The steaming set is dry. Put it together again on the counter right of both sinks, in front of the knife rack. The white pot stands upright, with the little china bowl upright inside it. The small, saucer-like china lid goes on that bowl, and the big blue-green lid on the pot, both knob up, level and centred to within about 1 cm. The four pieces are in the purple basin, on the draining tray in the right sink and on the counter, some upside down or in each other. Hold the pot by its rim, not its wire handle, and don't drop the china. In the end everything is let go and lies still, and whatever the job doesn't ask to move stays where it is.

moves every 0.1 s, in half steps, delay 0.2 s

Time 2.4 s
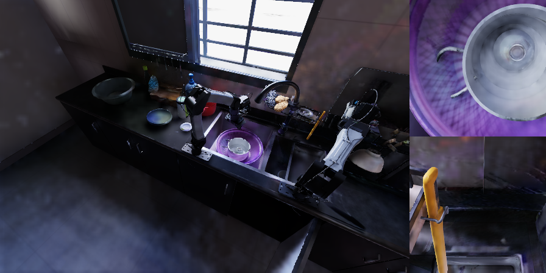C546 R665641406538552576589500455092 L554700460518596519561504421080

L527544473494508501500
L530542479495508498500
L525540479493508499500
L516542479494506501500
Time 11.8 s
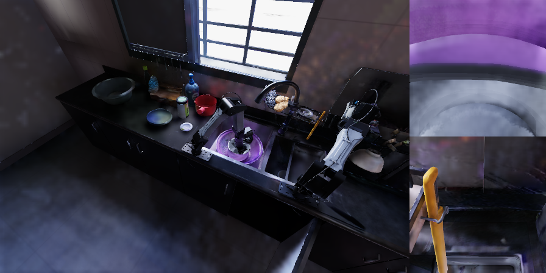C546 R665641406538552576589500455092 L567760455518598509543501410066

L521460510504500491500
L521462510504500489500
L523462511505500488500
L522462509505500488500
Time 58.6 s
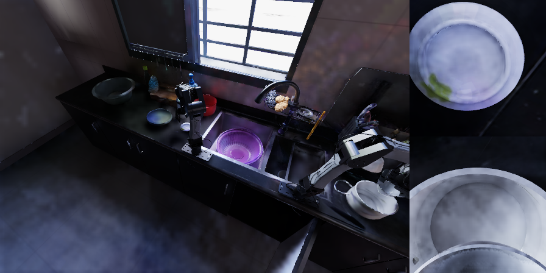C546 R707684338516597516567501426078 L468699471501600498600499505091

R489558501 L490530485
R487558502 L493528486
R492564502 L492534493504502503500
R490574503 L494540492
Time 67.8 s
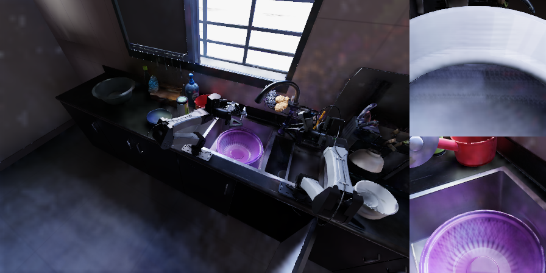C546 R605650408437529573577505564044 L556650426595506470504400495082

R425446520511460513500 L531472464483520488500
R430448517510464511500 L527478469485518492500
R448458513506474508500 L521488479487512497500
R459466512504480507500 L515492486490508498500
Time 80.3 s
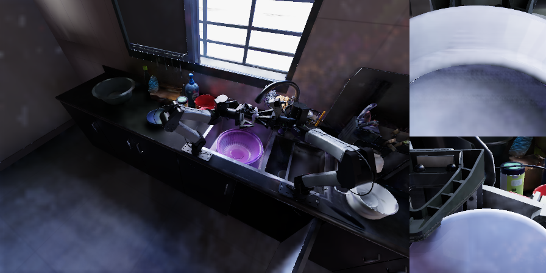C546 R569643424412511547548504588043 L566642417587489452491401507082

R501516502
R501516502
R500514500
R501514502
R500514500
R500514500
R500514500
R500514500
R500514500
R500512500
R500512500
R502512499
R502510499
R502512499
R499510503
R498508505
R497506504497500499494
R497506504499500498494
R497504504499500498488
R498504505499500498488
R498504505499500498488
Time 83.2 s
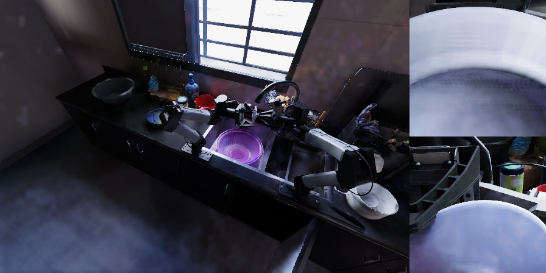C546 R569643424413511547548504588023 L566642417587488452490401507082

R496504502 L500504500
R496504500 L500504500
R496504502 L502504499
R496504502 L502504499
R496504502
R496504502
R496504502
R496504502 L500504500
R496504502
R496504502
R496504502
R496504502 L502504499498500501514
R496504502 L502504499498500501511
R498502501499500498504 L502506504499498503507
L503506510
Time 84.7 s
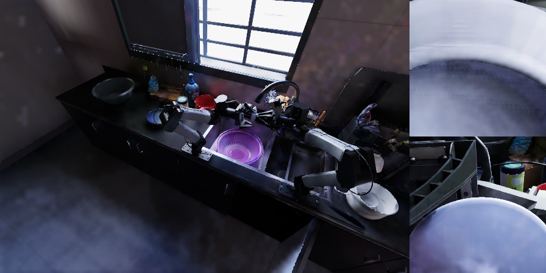C546 R568645425412513546547506588020 L565641415586488450490401507092

L503504510
R500494500 L503504510
R513500491501500497500 L487506520501494502500
R528504484500502496500 L473508527503492501500
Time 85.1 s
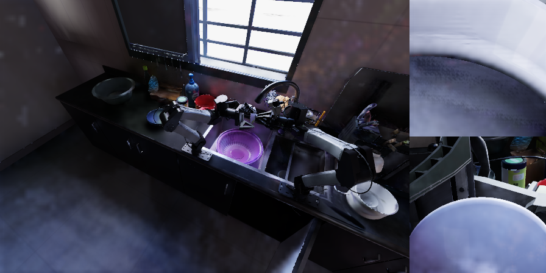C546 R568646424412513546547506588020 L565642415585488449491401507092

R548504476497506495500 L462514539508486503494
R560504468497510495500 L458524555512478505494
R569500463497514495500 L461538564516470510488
R574484465501520493500 L461546564520470513488
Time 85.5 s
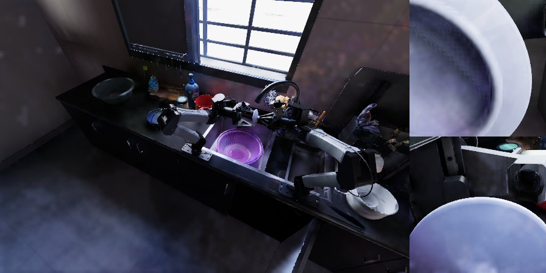C546 R574650422415521549552513585020 L560640419588489453489401502087

R579478465503524492500 L459546565525468514488
R578478468504526489500 L459544565530466514488
R577476470505528488500 L458536564533466512488
R578472472506530486500 L456530564536466513488
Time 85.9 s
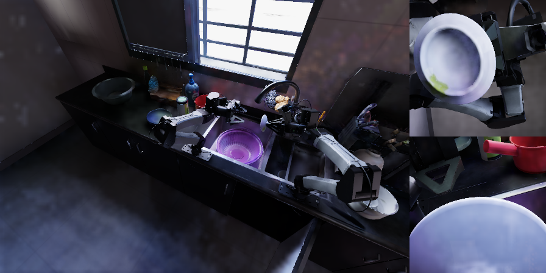C546 R585653416422530555562519576020 L554647428594501467499400496070

R578470472507530483500 L454532565535464516488
R577468475510530479500 L454534568535464521488
R577466475512528479500 L450534570534464523488
R576470473508528476500 L448536575532464529488
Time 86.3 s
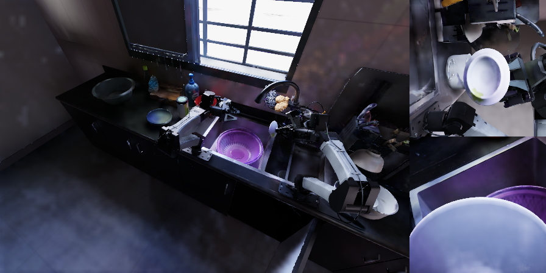C546 R599658409437544564577524560020 L546654438598516489514402485049

R576470473507528474500 L443536573531466531490
R575474471506526472500 L439536571530468537495
R578476472504526471500 L432532565529472539500
R578478472501524470500 L430528562528476542500
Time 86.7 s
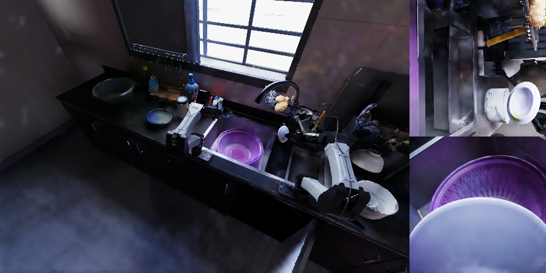C546 R609661404451554568587523544020 L538658447595530508531407481035

R578476472499524471500 L427528559527480545500
R578478472496522470500 L422528555523484546500
R579480470493520472500 L417528548520488548500
R578480468492520470500 L414526543518494549500
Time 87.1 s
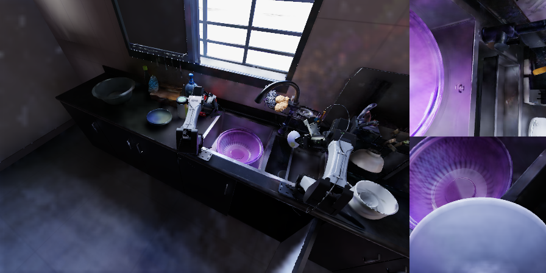C546 R623664396470568567595520523020 L526662456583549526555419479035

R578480468491518473500 L411524538515498548500
R579482465489518474500 L410522534513502549500
R580482464487516475500 L409522528509506549500
R580484462487514478500 L408522522506508548500
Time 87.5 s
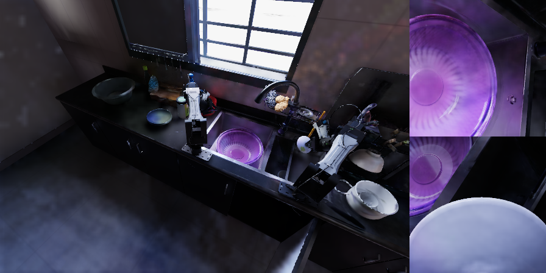C546 R633665390482577562598517508020 L515663462570563533571433478035

R578486459485514479500 L406522518505512547500
R577488457486514480500 L406522513503514546500
R575488453485516483500 L406520509500516545500
R574488452484516486500 L407518506499518543500
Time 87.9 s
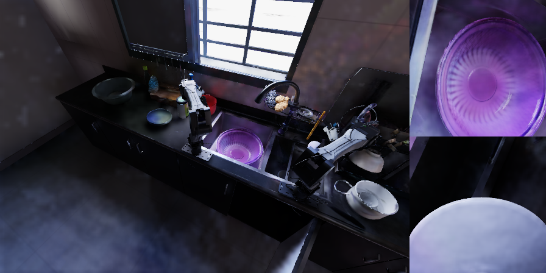C546 R646667382492586551599514492020 L500666468553578534585454473035

R576490451484516486500 L406518505498518541500
R575490449482516487500 L407518502496520540500
R573490445483516488500 L406518500495520538500
R572490444483518488500 L406516500494520537500
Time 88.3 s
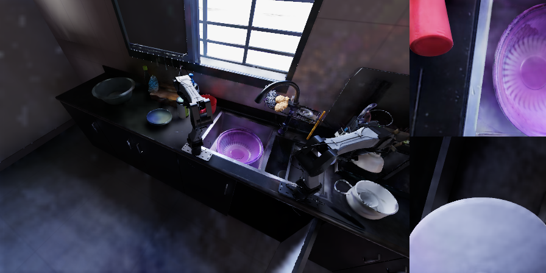C546 R657669374496591541597514479020 L486667472537587533590475465035

R574488443483518488500 L406516500493522535500
R576488442483518488500 L406516500493522535500
R578488441484520490500 L404514501493522535500
R579490438482524491500 L406514500493522535500
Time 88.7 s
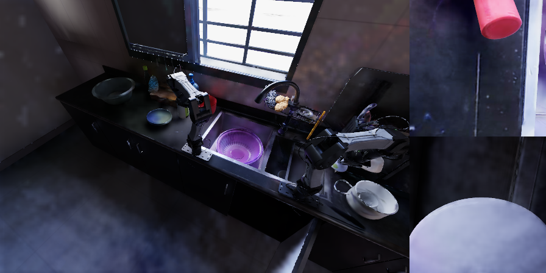C546 R666671366497595532594514468020 L473667474525592531589491456035

R579488438482524491500 L406514500490522534500
R578488436482526491500 L407514497489522532500
R578488436482526491500 L407514497488522530500
R577488435483528493500 L406514496487522529500
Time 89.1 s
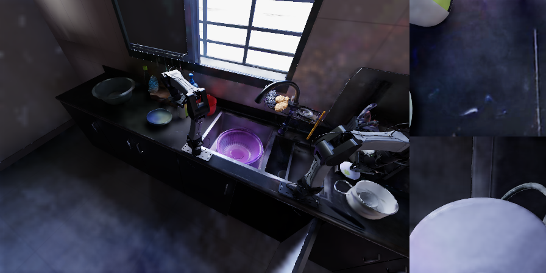C546 R677673356496597522589513456020 L457668478508595530583510444035

R577488435481530494500 L408514495486522530500
R579488434481530494500 L409514496485522528500
R579488434480530492500 L414518494484522526500
R576490433482530491500 L416524493483520524500
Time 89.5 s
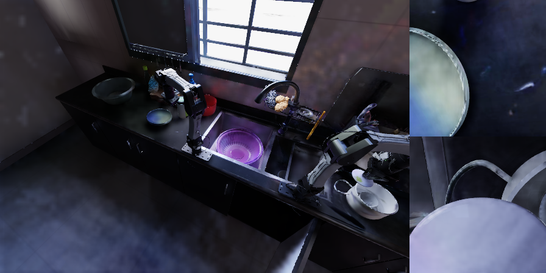C546 R688675347495599513582512444020 L443668481495596529572523435035

R555486450486524489500 L444524486485514514500
R549492455488522490500 L453532483483510511500
R546494459490522489500 L461536484486508507500
R546496462492520488500 L464538482487504504500
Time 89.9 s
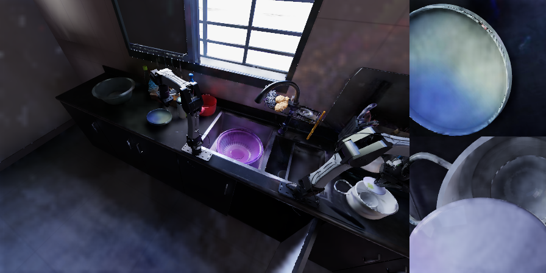C546 R695677341494600506576509436020 L434669483486595527562529427035

R535502467493516490500 L476544479486502498500
R529502474495514489500 L486546476485500496500
R526502476496512488500 L492550475486498494500
R520504477497512490500 L495554471484496490500
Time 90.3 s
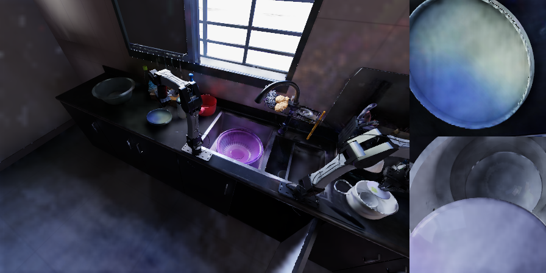C546 R700680337494600503572506431020 L429670484481594528556533424035

R513502480499510494500 L499552471484494490500
R508508485498508496500 L499546471486494489500
R506512486500506496500 L499544471486494489500
R507514487499506494500 L501542470486494489500
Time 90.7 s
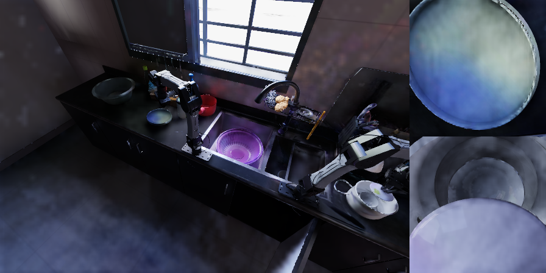C546 R702682336496600502570504428020 L428672485480594527554534423035

R505512488499506494500 L501542470487492488500
R504504487500506496500 L501542470487492488500
R504498489500506496500 L501542470487492488500
R505494488501506493500 L502540472487492488500
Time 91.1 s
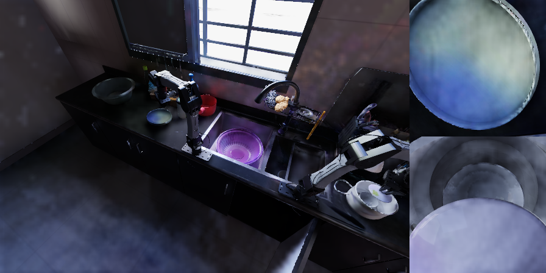C546 R703685336497600501570503428020 L428672485480594527554533423035

R504494489499506494500 L500540473487492488500
R504494489500506496500 L499540471487492488500
R504492487499506494500 L499540471487492488500
R505492488501504493500 L500538473487492488500
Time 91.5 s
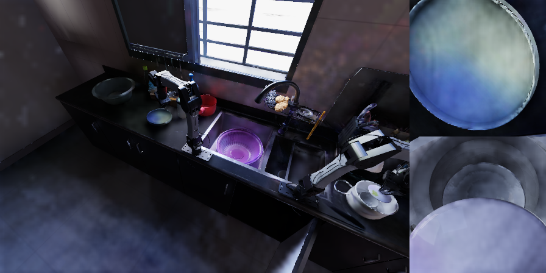C546 R702685336497600501569503428020 L428672485480594527554533423035

R505492488501504493500 L502540472487492488500
R505492488499504494500 L500540473487492488500
R505492488499504494500 L502538472487492488500
R504492489499504494500 L502538472487492488500
R504492489501504493500 L500538473487492488500
R504492489501504493500 L500538473487492488500
R500500500500500500500 L500500500500500500500
R500500500
L500502496
R503498496 L500504491
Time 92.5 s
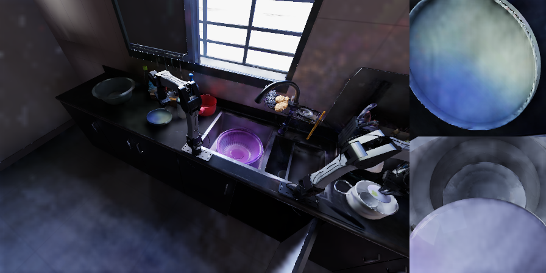C546 R702686336496600501569504428020 L427672485480594527554534423035

R503496496 L502504490
R503496496 L502504490
R504504500504502494500 L504518485490496494500
R509510504506504490500 L505532479483494488500
R509520504508504489500 L504552476474492484500
R510522506510506488500 L502570472466490481500
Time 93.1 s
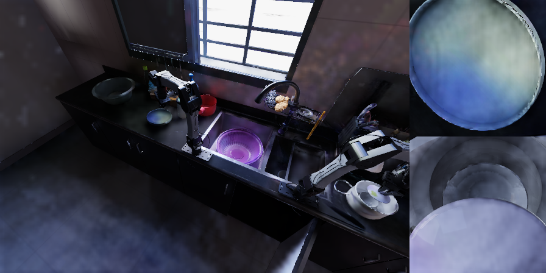C546 R703688336496600501569504428020 L428672485480594527553534422035

R510522506510506488500 L501584470461490479500
R510522506509506487500 L501584466459488480500
R508514503506506490500 L501584466464488482500
R504506503505506493500 L502576468469488487500
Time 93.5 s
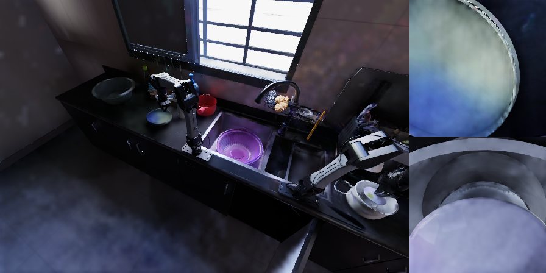C546 R704695337499600504569503428020 L428682483488599511556516418035

R507498501504504491500 L506566468473488487500
R506496499504504491500 L508564467477490489500
R506490499505504493500 L510564466480490487500
R506486499505504493500 L512564467480490487500
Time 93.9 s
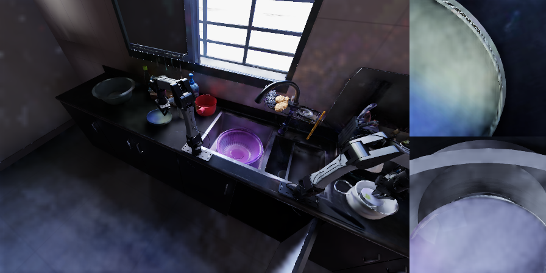C546 R704698337499600504568504427020 L427689483491600503558508419035

R509486500504504491500 L514558466480492487500
R508486498503504492500 L514554466483492488500
R507488496503504492500 L513552469484492490500
R506490495502504495500 L515552468486492489500
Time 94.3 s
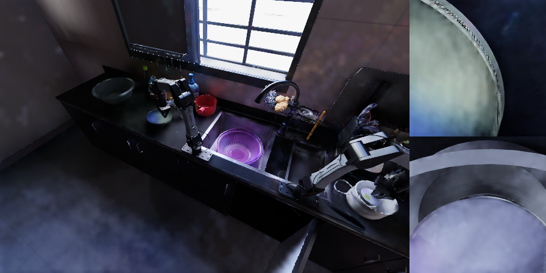C546 R704698337499600504568504427020 L427693482492600501558505419035

R506490495502504495500 L515548468486492489500
R506490495501504493500 L517542467486492489500
R506490495501504493500 L515538468486492489500
R506490495502504495500 L512536465486492489500
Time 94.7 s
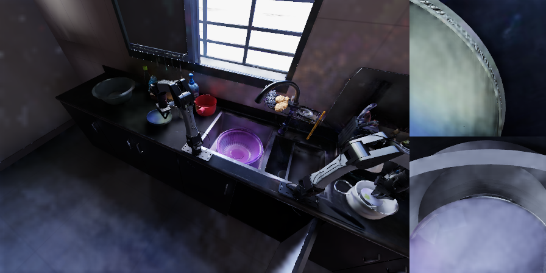C546 R704698337499600504568504427020 L427696482491600501558506419035

R506488495502504495500 L508534462486492489500
R508488494501504493500 L508534462486492489500
R508488494501504493500 L511534463486492489500
R506488495501504493500 L512534465486492489500
R508488494501504493500 L512534465486492489500
R506488495501504493500 L512534465486492489500
R506488495501504493500 L512534465486492489500
R507488492501504493500 L512534465486492489500
R507488492501504493500 L509528469487494491500
R508488494501504493500 L504516480491494496500
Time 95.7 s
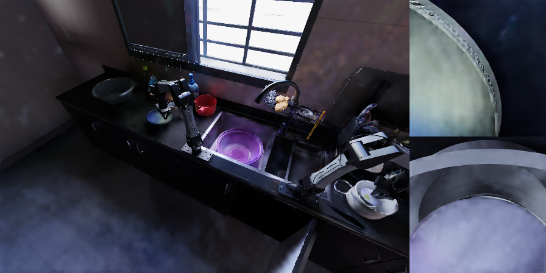C546 R703698337499600504568504427020 L428698481493600498559503419035

R506488495501502493500 L503508487495496498500
R506488495501502493500 L502504490
R506488495501504493500 L504504491
R508488494501504493500 L503504492
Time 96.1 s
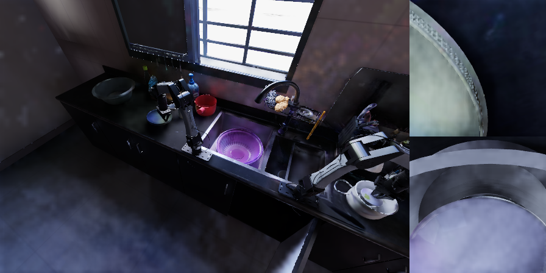C546 R703698337499600504568504427020 L428700479494600496560500420035

R507488492501504493500 L503504492
R507488492501504493500 L503504492
R506488495501502493500 L503504492
R506488495501502493500 L503504492
R508488494501502493500 L503504492
R508488494501502493500 L502502495
R506488495501502493500
R508488494501502493500
R507488492501504493500
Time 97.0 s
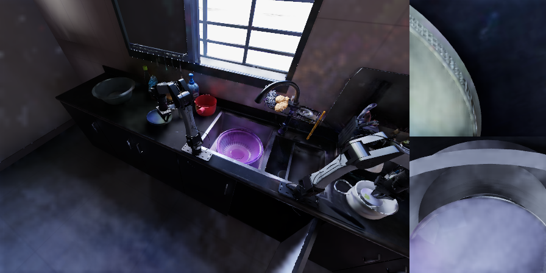C546 R703698337499600504568504427020 L428700478495600494561499420035

R510490493503504492500 L500504504502502499500
R512494492502504490500 L498508510503502501500
R511500495502504490500 L498516510
R507508496504504494500 L499522507
R505508497504504494500 L501524506
R507506496504504494500 L503522505
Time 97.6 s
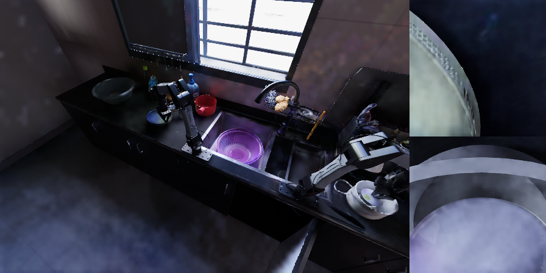C546 R704699337500600504568503427020 L428702478495600494561498420035

R504504496504504496500 L501516506
R504506498503502496500 L501514506
R504510498 L499512507
R502508499 L501510506
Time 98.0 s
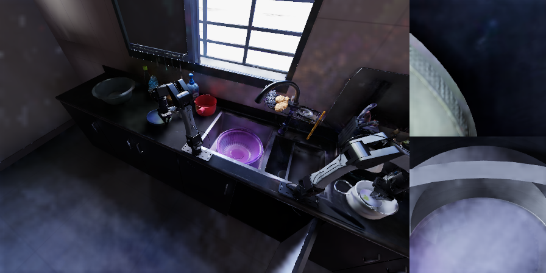C546 R704701337501600504568502427020 L428705478495600494561498420035

R503502496 L501506506
R504498496 L499502507
R506498495 L501502502
R505498497 L501502497500500500500
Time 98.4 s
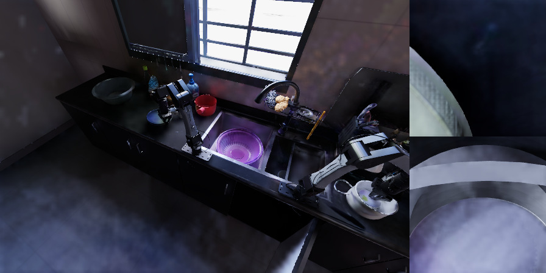C546 R704702337501600504568503427020 L429707478496600494561498421035

R505498497
R504498496
R504498496 L497498504
R504498496 L497498504
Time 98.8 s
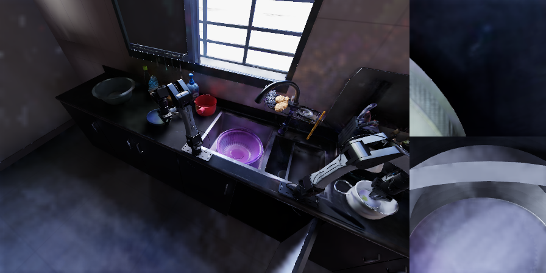C546 R704702337501600504568502427020 L429707477496600493561497421035

R504498496
R506498495
R505498497
R505498497
R505498497
R505498497
R505498497 L498496501
R504498498 L498496501
R504498498 L498496501
R504498498 L498496501
R504498498 L498496501
R504498498 L498496501
R504498498
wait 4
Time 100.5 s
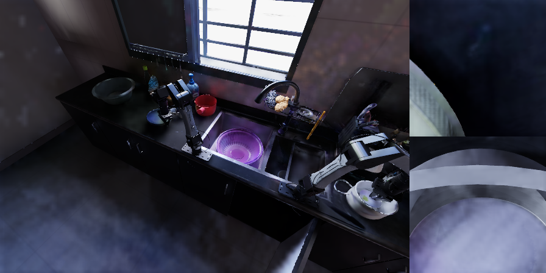C546 R705702337502600505567502426020 L429707477496600493561497421035

hold
R500498500500500500490 L495498507504500503500
L490498512506500504500
L488498513507500505500
L491498509504500504500
L498498505
